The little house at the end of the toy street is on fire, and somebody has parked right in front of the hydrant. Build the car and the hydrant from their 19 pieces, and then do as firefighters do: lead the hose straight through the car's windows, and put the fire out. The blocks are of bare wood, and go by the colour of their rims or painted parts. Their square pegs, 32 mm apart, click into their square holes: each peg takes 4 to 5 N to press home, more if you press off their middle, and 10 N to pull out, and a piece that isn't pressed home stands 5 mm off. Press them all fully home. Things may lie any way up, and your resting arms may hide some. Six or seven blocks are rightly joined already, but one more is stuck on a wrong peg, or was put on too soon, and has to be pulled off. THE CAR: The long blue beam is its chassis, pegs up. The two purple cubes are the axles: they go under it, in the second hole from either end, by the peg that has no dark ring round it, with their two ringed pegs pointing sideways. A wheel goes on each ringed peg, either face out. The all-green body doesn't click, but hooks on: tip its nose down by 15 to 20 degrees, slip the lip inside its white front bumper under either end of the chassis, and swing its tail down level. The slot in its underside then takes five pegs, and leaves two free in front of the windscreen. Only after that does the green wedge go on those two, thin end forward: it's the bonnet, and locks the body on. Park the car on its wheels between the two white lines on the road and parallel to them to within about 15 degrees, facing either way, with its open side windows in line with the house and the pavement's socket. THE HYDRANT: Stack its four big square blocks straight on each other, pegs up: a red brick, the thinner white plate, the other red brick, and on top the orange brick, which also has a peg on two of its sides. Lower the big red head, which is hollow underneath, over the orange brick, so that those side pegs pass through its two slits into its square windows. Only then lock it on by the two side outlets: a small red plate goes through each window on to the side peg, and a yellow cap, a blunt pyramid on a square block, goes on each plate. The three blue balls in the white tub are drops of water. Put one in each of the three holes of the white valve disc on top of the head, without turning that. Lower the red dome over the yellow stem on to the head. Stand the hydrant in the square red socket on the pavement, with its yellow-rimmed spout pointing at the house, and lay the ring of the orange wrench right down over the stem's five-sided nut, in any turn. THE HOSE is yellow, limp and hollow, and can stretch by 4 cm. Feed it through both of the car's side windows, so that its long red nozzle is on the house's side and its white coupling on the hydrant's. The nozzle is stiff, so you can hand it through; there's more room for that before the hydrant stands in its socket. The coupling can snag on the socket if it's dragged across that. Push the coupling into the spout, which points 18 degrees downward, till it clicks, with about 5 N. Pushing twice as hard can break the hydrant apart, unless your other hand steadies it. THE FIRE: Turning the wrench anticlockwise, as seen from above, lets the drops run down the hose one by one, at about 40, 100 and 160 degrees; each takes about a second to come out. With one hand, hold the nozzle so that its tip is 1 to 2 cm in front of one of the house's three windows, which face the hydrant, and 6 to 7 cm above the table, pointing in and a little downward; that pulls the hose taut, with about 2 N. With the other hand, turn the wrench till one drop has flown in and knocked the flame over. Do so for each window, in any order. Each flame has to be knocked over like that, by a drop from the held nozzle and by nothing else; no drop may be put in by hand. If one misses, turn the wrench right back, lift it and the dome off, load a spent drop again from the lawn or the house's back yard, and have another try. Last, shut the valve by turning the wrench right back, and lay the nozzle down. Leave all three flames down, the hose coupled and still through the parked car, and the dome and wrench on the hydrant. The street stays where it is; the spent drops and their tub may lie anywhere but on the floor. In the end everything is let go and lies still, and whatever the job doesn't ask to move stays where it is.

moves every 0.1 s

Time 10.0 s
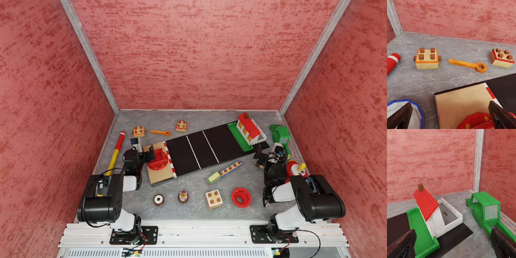C551 R599685375524501597597505476093 L435699381499533594599486507094

R500489500498501501500 L500489500499501499500
R500478500497501502500 L500477500498503499500
R490475497492504507500 L509468493495508496500
R480483495486506511500 L517462488494513494500
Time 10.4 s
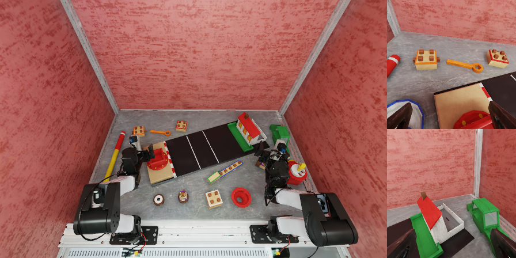C551 R598678375524500597597507476093 L436695380501536593599485505094

R472510491476508514500 L527474477489517492468
R475530486470512514500 L533489469484519491468
R489536487473512509500 L526502474485515493483
R491532484475514508460 L528501473485515493500
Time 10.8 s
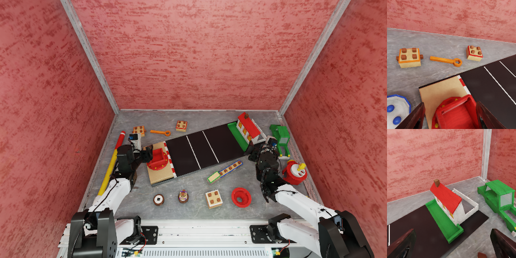C551 R585679373524524594595515472084 L443687373519543588597476491063

R488524482478515510460 L531496471485517492500
R489512486484512508477 L526490477490514494500
R486512485484512509500 L528484475491515493500
R487518482481514509500 L532487471489517493500
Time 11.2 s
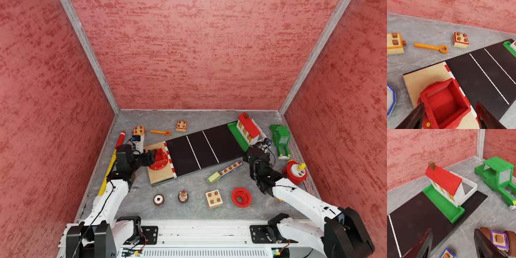C551 R578683369528543586591518462052 L450685366532551580593468483063

R489514484484512507500 L527489476491515494500
R485512483484511508500 L529485474491516493500
R486513480483513509500 L531485470490517492500
R488509484486511507500 L527485475492515493500
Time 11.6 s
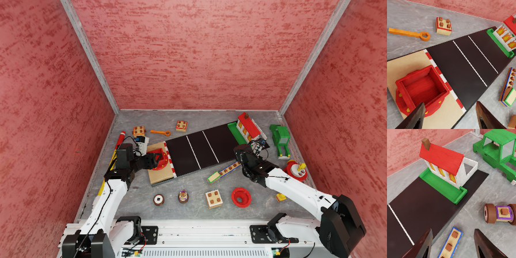C551 R570686366529559575586519452052 L458683359546557569588460475063

R484509482485511508500 L529483472492516493500
R482512479482511509500 L531483469490517492500
R484509483485509507500 L526484474493514493500
R480510481483509509500 L527482472492515492500
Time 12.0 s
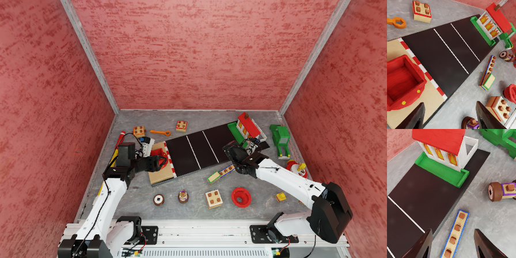C551 R562689363529571564580519443052 L465680352558559556581451468063

R479512478481510510500 L529482468491517492500
R471512477478510512500 L534479465490519491500
R468514475476511513500 L534479464490519490500
R469515472475511513500 L531482466489517490500
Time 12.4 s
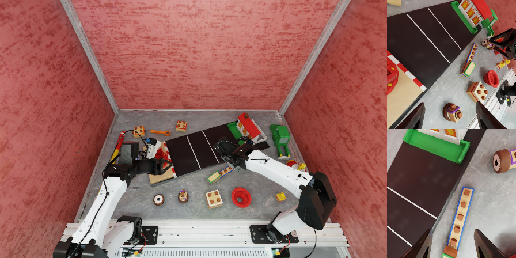C551 R552692359522585548572518433052 L474676343570559541572442461063

R469514471475511513500 L528484468489516491500
R469513470475511513500 L524485472490514492500
R468512471474510512500 L521485475492512492500
R470511472475510511500 L514487483495509494500
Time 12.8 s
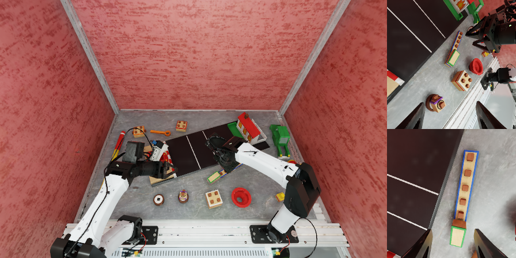C551 R540695354512596527563513424052 L481674336577558526563435458063

R473510474477509510500 L509488489497506495500
R481508475481507507500 L505489494499503496500
R485506478484506505500 L504489496500503497500
R488505481486505504500 L504489496500502497500
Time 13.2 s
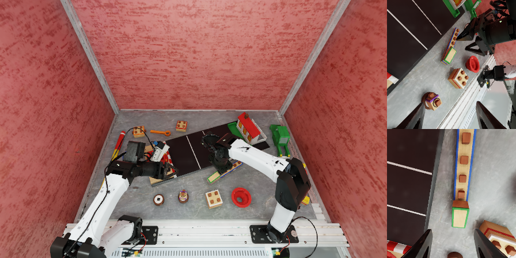C551 R532698349503599511557507418052 L481674335578558524562433459063

R489504484488504503500 L504489496500502497500
R493503486490503502500 L504489497500502497500
R496504488492502500500 L504489497501502497500
R498505489493501499500 L504489497501502497500
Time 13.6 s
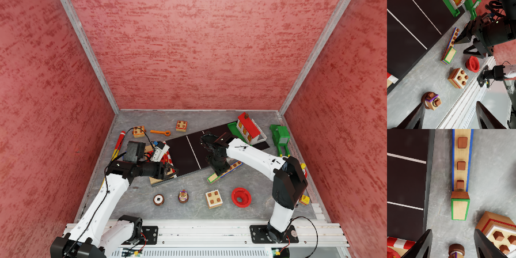C551 R529699347499600504555504416052 L481674335578558523562433459063

R498507490494501499500 L504489497501502497500
R498509491494501499500 L504489497501502497500
R499508492495501498500 L504489497501502497500
R501507493496501498500 L503490497501502497500
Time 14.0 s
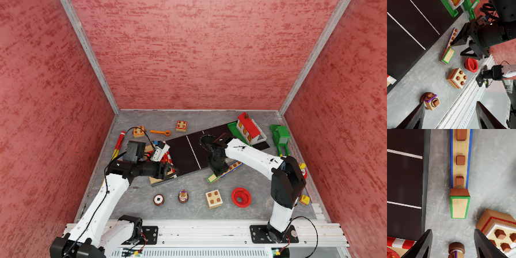C551 R528701346497600502554503416052 L482673335579557523561432459063

R502506494496500497500 L502493498
R503504494497500497500 L501496498
R504504493497500497500 L500498499
R504504493497500497500
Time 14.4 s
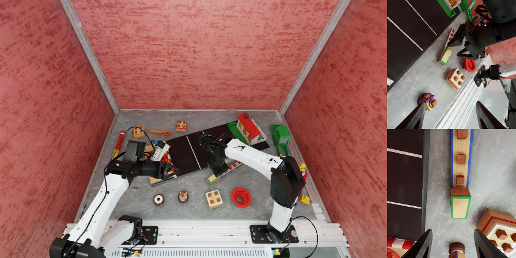C551 R527701346497600501554503416052 L482671334580555522559431458063

R504504493497500497500
R504504493496500497500
R505504493496500497500
R505504493496500497500
R505504493497500496500
R505504493497500496500
R505504493497500496500
R505504494497500496500
R505504494497500496500
R505504494497500496500
R505504494497500496500
R505504494497500496500
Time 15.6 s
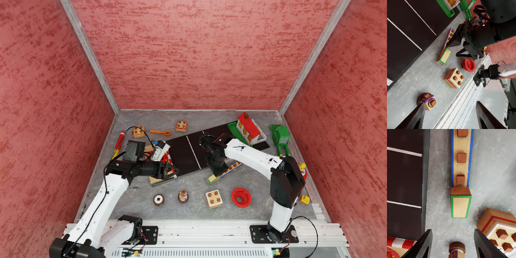C551 R527701346497600501554502416052 L483671334580555522559431457062

R505503494497500496500
R505501495498500497500
R504500497
R504499498
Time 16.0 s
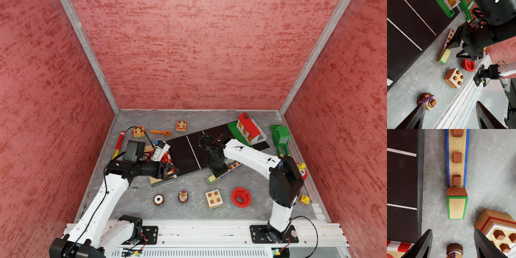C551 R528702345499600499554500416052 L483671334580555522559431457062

R503499498
R503499498
R503499498
R503499498
R504505498
R504511498
R504519498
R501522501
R498516504
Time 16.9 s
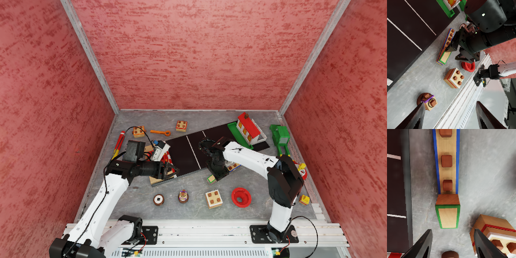C551 R530707343501600496554496416052 L483671334580555522559431457062

R496515506
R496515506
R497516504
R498515504
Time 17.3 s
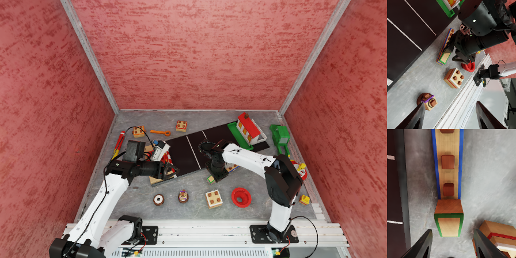C551 R529711343501600497554497416052 L483671334580555522559431457062

R497513505
R498512505
R498510504
R499510504
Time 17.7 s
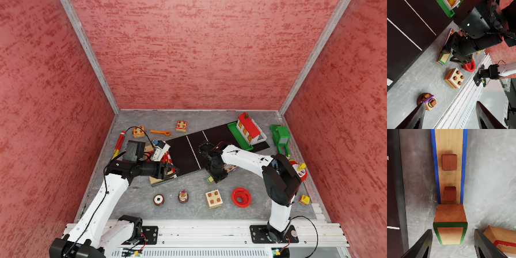C551 R529714344500600497554498416052 L483671334580555522559431457062

R499510504
R499508503
R499506503
R499504503
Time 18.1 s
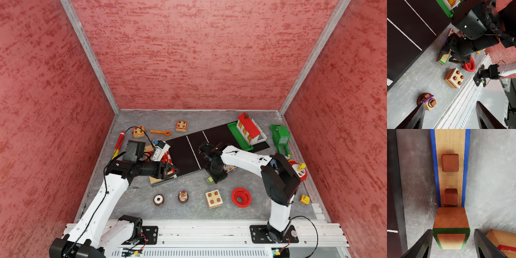C551 R529716344500600498554498416052 L483671334580555522559431457062

R499503503
R500504502
R500504502
R500504502
R500503502
R500503502
R500503502
R500503502
R500503502
R500503502
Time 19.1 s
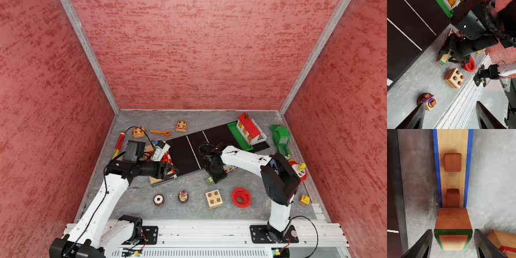C551 R529716344499600498554499416052 L483671334580555522559431457062

R501502501
hold
hold
hold
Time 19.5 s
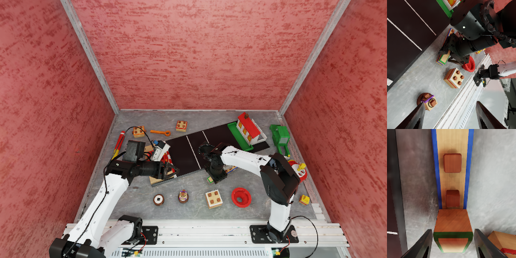C551 R529717344500600498554499416052 L483671334580555522559431457062

hold
R500500501500501500460
R500500501500501500460
R500500501500500500468
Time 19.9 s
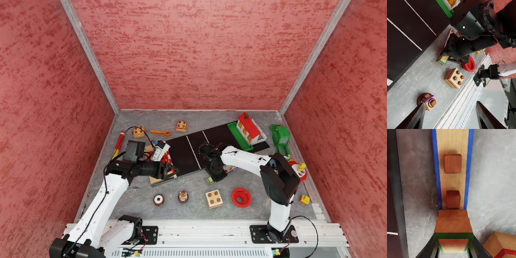C551 R529717344500600498553499416031 L483671334580555522559431457062

R500500501500500500470
R500499501500500500470
R500500501500500500470
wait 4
R500489501501499501490 L504497499501499495490
R500479500502498502490 L508494499502497489490
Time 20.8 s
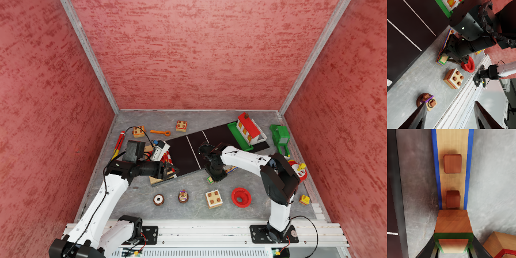C551 R529717344500600498553499416031 L483670334581553523558431457056

R500472501506494506490 L512491498502497482494
R499466501510490510490 L515491498501498477500
R497461500515486515490 L517488499500501475500
R494462500517483517490 L518485501501503474500
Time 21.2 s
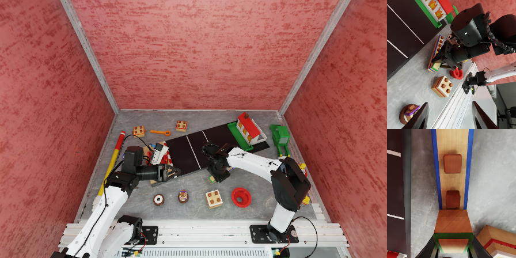C551 R530711343493600505560508420031 L486669332590536526544421457053

R490465501518482519490 L519481501501506474500
R485466502518481520490 L519479499502509474500
R483467501518480520490 L519477498502512476500
R481464502519480521490 L518477498502513478500
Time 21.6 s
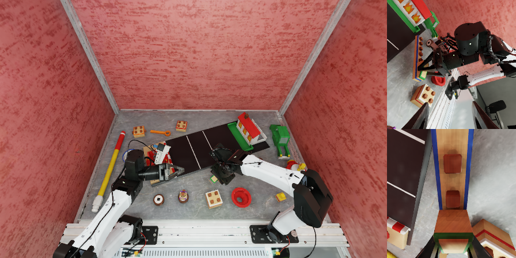C551 R530704341478596516569527433031 L492665332597514518521413456053

R481463502520480522490 L516479497502514482500
R481462501520480522490 L513481496503513485500
R480461502521479523490 L513483495504510488500
R480459503521479523490 L514486495504508491500
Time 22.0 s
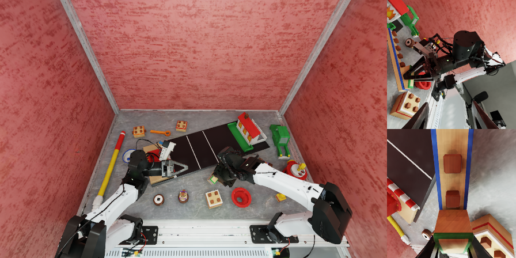C551 R528699339462589523572545447031 L496662333600501507504411455053

R480458502522479523490 L510491495503504494500
R479456501523479523490 L504495497502501497500
R479454501523479524490
R479453501523479524490
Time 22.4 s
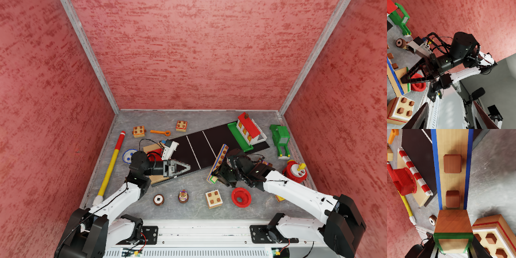C551 R526693338442577527570564468031 L498659331600497502498412453053

R480451500524478524490
R480450498525478525490
R480448497526477525490 L500502501
R481447496526477525490 L500503501
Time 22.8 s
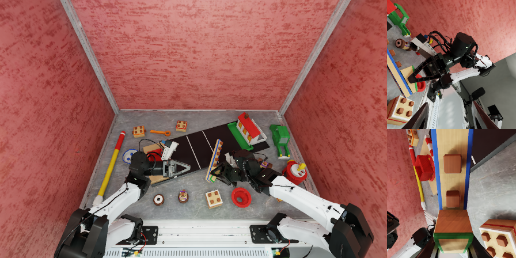C551 R523687337426562526561578488031 L498659331600496502498412452053

R481445495527477525490 L500502501
R482444493527477526490 L500502501
R483444491528477526490 L500503501
R485443491528477526490 L500502501
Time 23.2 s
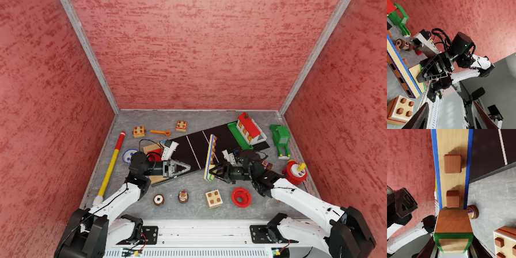C551 R521682336415547522549587505031 L498659331600496502498412452053

R486442489529477525490 L500503501
R487443489528478524490 L500502502
R489451489525481520490 L500503502
R492458490523483518490 L500503502
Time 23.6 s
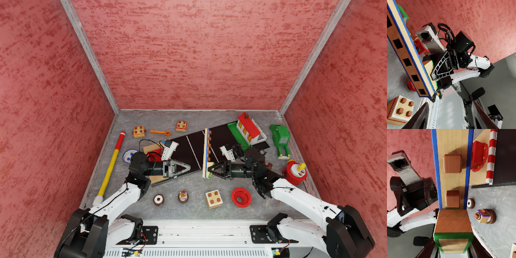C551 R517672335405527513530592525031 L498659331600496502498412452053

R494462490521485516490 L500503502
R496464490520486515490 L500503502
R497466490519488514490 L500503502
R498467490519489513490 L500503502
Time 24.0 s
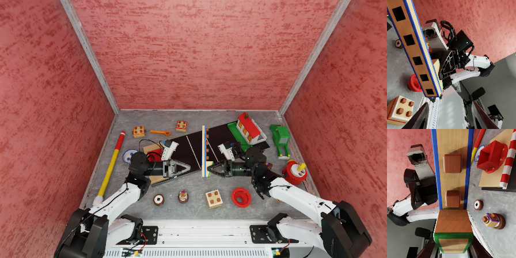C551 R516668334402518507519592535031 L498659331600496502497412452053

R498468490518489513490 L500503502
R498469491516490512490 L500503502
R499473492514491510490 L500502501
R501476492512493508490
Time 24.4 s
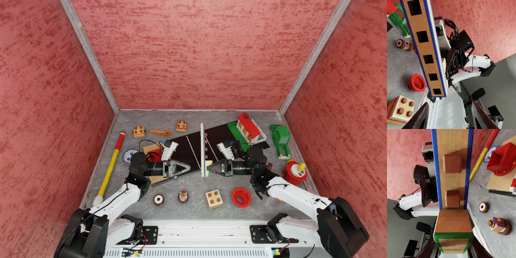C551 R515665333401511502511590541031 L498659331600496502498412452053

R502478492511495507490
R502480493510495506490
R502481493510496506490
R502481494510496506490
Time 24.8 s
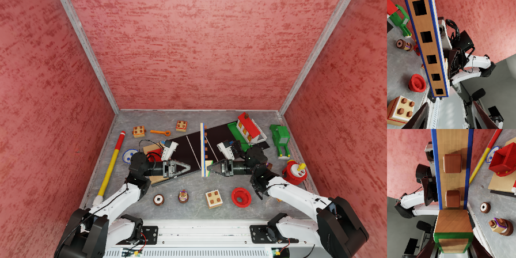C551 R515665333401511501510590542031 L498659331600496503498412452053

R502481494510496506490
R502482494509496505490
R502482494509496505490
R502482494509496505490
R502483494509496505490
R502482494509496505490
R502483494509496505490
R502483494509496505490
R502483495509497505490
R502482495509497505490
R502483495509497505490
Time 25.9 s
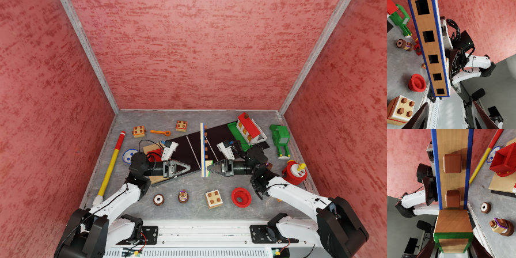C551 R515665333401510501509590542031 L498659331600496503498412453053

R502483495509497505490
R502483495509497505490
R502482495509497505490
R502483495509497505490
R501484495509497505490
R501484495508497505490
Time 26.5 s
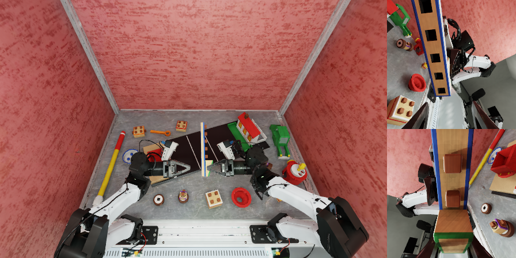C551 R515664333400509501509590544031 L498659331600496503498412453053

R501485495508497504490
R501486495507497504490
R501487495507497504490
R501487495507497504490
